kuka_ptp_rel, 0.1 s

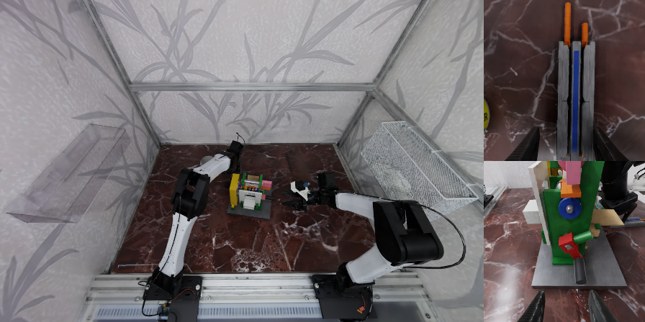R joints 4 96 43 -7 -67 -57, 306 -133 110, 16 93 -34, 99 -17 0, 44. L joints -23 138 111 -39 -11 -19, 524 111 27, 44 2 -90, -4 -100 -4, 53. Camera -51 61 800, 64 -1 -77, -1 -100 0

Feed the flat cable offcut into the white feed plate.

R: GRIP(44.3)
L: GRIP(51.9)
